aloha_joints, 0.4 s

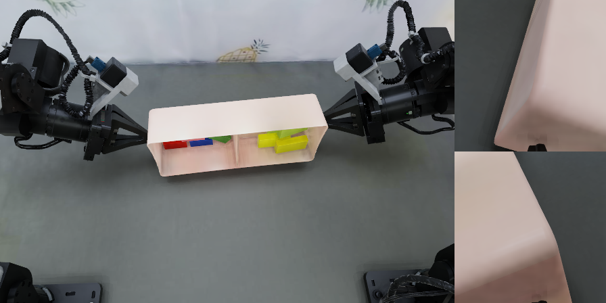R joints -1 98 50 -39 -63 -64, 277 -163 94, 4 89 -46, 92 -21 -32, 0. L joints -4 94 45 -33 61 53, 257 146 90, 1 -88 -48, -88 -24 41, 0. Camera -4 25 549, 44 -4 -89, -4 -100 2
[-0.066, 1.638, 0.790, -0.578, 1.062, 0.920, 0.00, -0.011, 1.709, 0.880, -0.676, -1.096, -1.121, 0.00]

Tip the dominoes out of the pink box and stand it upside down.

[-0.110, 1.603, 0.781, -0.447, 1.148, 1.165, 0.00, 0.033, 1.605, 0.779, -0.597, -1.209, -1.328, 0.00]
